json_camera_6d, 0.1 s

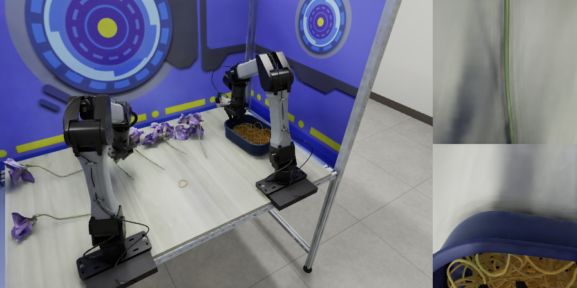R 83 -100 1341, -7 78 62, 65 -44 62, 19. L -367 56 1115, -27 61 75, 72 -39 57, 26. Camera 765, 0 -82 -58
{"right": {"position": [0.083, -0.100, 1.341], "rotation": [-0.761, -0.443, 0.475, 0.646, -0.440, 0.624], "gripper": 0.019}, "left": {"position": [-0.367, 0.056, 1.115], "rotation": [-0.637, -0.695, 0.333, 0.721, -0.386, 0.575], "gripper": 0.026}}

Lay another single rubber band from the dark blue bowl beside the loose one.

{"right": {"position": [0.089, -0.093, 1.344], "rotation": [-0.756, -0.429, 0.494, 0.652, -0.436, 0.620], "gripper": 0.019}, "left": {"position": [-0.366, 0.057, 1.117], "rotation": [-0.639, -0.690, 0.341, 0.725, -0.392, 0.566], "gripper": 0.027}}
